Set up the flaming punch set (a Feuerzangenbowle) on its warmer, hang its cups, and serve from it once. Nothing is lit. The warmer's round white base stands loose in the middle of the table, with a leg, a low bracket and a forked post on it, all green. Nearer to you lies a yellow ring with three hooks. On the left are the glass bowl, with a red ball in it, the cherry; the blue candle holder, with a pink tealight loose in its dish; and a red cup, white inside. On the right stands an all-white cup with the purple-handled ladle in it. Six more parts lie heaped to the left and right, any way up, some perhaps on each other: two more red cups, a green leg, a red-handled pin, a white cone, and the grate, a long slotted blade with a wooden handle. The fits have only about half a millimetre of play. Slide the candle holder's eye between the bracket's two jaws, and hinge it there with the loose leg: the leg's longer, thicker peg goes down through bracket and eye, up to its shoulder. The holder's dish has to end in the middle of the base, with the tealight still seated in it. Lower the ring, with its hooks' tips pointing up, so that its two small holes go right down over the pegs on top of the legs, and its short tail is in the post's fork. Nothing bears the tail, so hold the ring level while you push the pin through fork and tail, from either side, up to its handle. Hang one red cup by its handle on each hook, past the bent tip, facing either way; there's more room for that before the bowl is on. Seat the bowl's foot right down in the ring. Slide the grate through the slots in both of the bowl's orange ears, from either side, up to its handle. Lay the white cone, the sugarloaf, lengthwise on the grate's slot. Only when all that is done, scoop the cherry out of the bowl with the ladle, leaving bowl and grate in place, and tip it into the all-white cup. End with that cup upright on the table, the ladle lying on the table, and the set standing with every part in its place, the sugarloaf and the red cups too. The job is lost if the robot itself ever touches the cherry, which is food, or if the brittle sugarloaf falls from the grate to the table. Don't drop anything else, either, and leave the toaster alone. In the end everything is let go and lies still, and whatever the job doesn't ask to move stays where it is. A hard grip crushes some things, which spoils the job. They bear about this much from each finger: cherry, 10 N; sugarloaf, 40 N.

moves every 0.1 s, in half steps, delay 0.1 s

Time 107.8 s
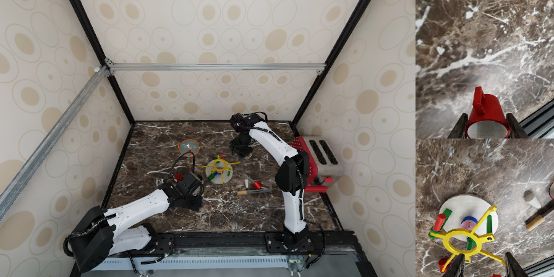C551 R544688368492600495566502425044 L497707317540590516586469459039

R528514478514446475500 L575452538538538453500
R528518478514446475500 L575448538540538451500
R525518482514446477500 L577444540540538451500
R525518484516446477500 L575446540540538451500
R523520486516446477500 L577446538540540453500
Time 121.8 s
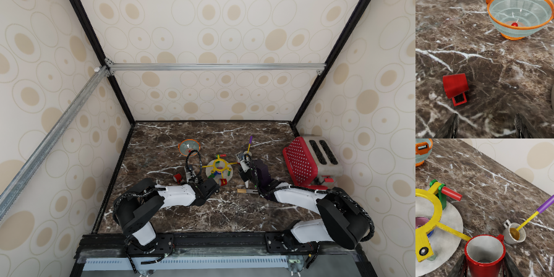C551 R551696367475548584584468543037 L481708350465558574592505539059

L431512495500454526500
L437508495500462526500
L445504494500472524500
L449502494500482524500
L456502497498488524500
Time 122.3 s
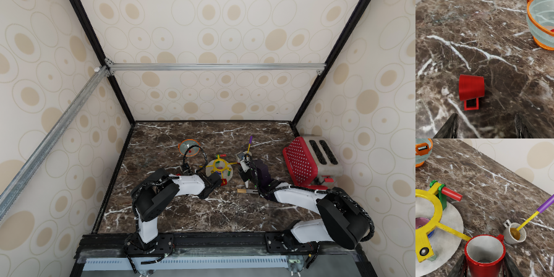C551 R551696367475548584585469543037 L476711352448558562580506560059

L460506499498492524500
L462506503498494524500
L466504499498496524500
L470500498498498522500
L474498496500500522500
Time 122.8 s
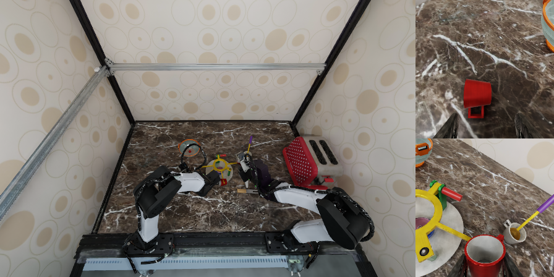C551 R551696367475548584585469543037 L473713353443558558575508565059

L475498494500500522500
L475498494500500522500
L475498494500500522500
L477496494500500520500
L484494495499502514500
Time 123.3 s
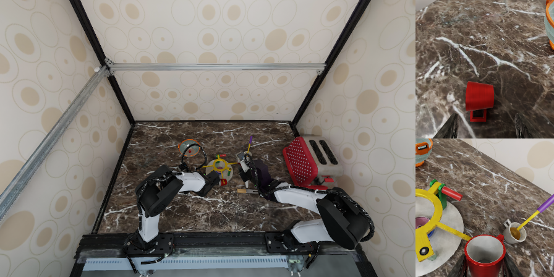C551 R551696367475549584585469543037 L471713353441556558574511566059

L490496497499500510500
L494500496
L496502496
hold
hold
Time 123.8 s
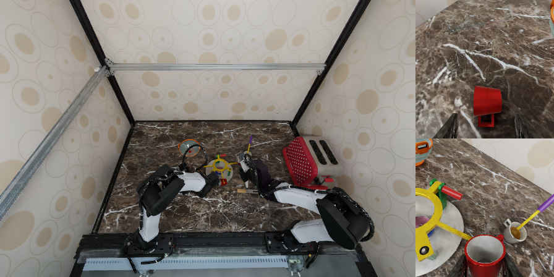C551 R551696367475549584585469543037 L469712352437552558574516566059

hold
R498502500500498498500 L493512519502502496500
R494504498 L487524537504504494500
R492508499 L475532540504504496500
R492510499498496498500 L473532536
R488510499 L478526530500504498500
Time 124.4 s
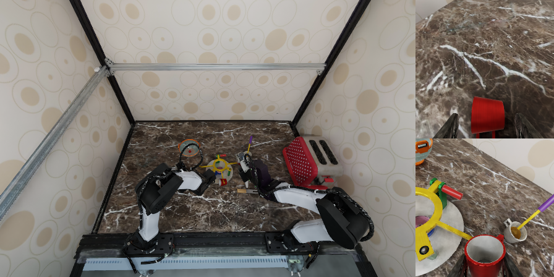C551 R551697367476550583584469543037 L465715356437553557573514567059

R486508499498496498500 L482522524
R482504499500496500500 L491516517
R476498502500496504500 L497514508
R476490506503498514500 L504510506
R477486510506500524500 L502510502
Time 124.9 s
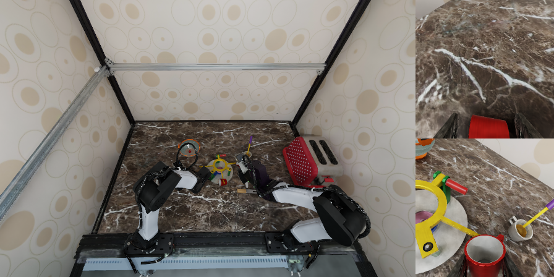C551 R550699366475552582584469545037 L462718359438552558573514566059

R477488510506502530500 L500510500
R481490508507502532500 L500510500
R484494503505502534500 L500508500
R484494503503500534500 L500506500
R484490503503498534500
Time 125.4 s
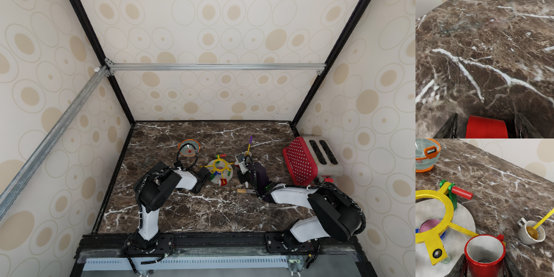C551 R547701366469548582588481545037 L462718360438552559574514565059

R486486505501500534500
R489484507501500534500
R489484507501500536500
R490492505500500530500
R490498501500500524500
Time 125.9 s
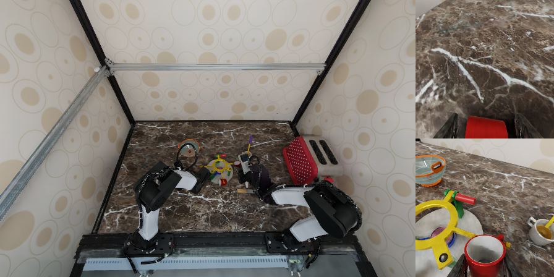C551 R546701366461543581590498544037 L462719360439553559574514565059

R490498501501500516500
R492496503503500512500
R494494502503500508500
R496494502
R496496502
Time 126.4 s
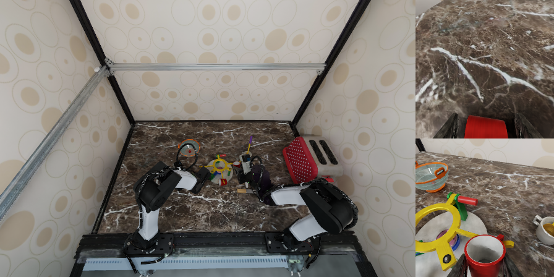C551 R546701366458541581590505543037 L462719360439553559574514565059

R496496502
R498496502
R498496502
R500496502
hold
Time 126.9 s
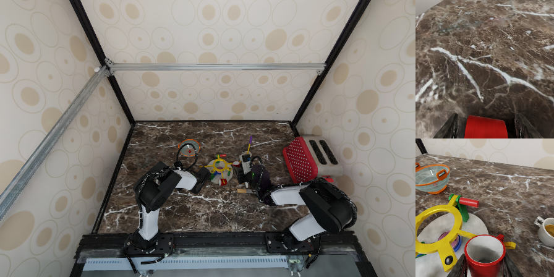C551 R545701366457539581590507544037 L462719360439553559574514565059

hold
hold
hold
R500500500500500498524 L500500498500500502468
R500500500500500498524 L500500500500500502468
R500500500500500498515 L500498500500500502484
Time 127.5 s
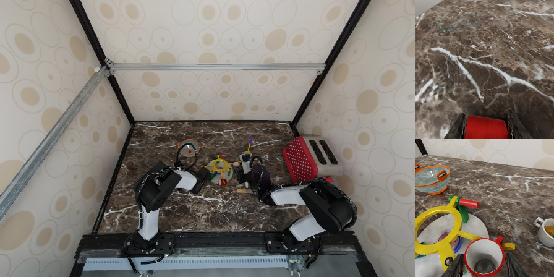C551 R545701366457539582590507544053 L462719359439553558574514565038

L500498500500500502494
L500498500500500502494
L502498502502500500494
R509506481496500496500 L502498502502500500504
R519512462489500493500 L502498502
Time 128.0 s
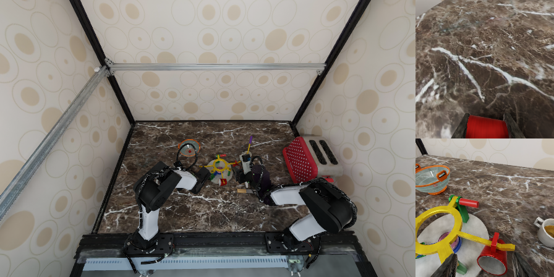C551 R545701366457539582590507544060 L462719359438553558574515565034

R531504441487500491500
R535496433485498491500
R528500444487498491500
R517498463489498493500
R508502475492498495500
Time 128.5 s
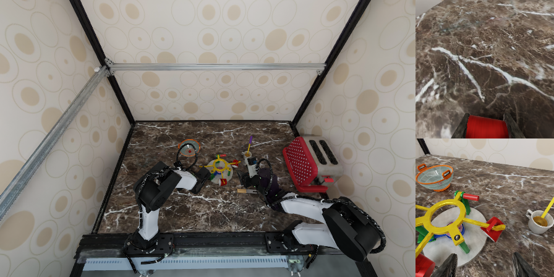C551 R550696358458541581590506544060 L462719359438553558574514565034

R503496484496498496500
R499484490500500500500
R495482492
R496480496502500500500
R498476500504500502500
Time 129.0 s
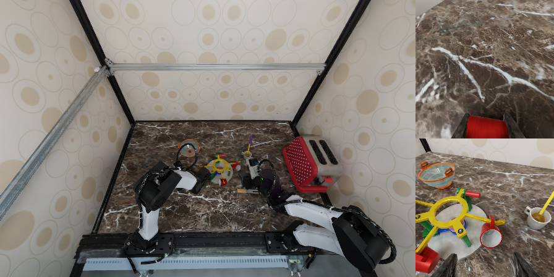C551 R551694356457542580589506544060 L462719359438553558574514565034

R498472504
R496468504506500504500
R496468504506500504500
R496474504
R496480504
